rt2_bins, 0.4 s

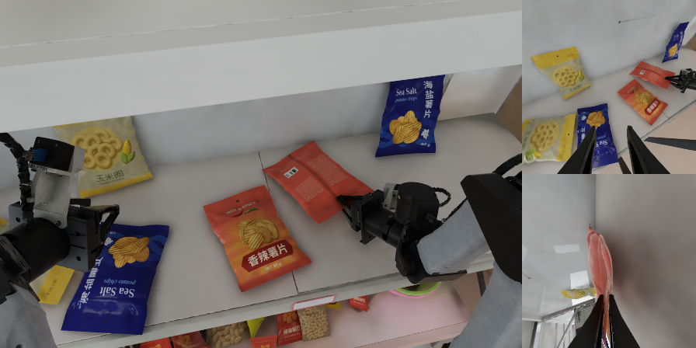R 379 -145 46, 79 48 -38, -33 -18 -93, 9. L 233 265 278, 80 -29 -52, -33 -94 1, 41. Camera -63 69 682, 64 -5 -76, -8 -100 0

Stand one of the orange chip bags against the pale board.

0 129 128 165 128 127 128 239 128 128 128 128 128 128 145
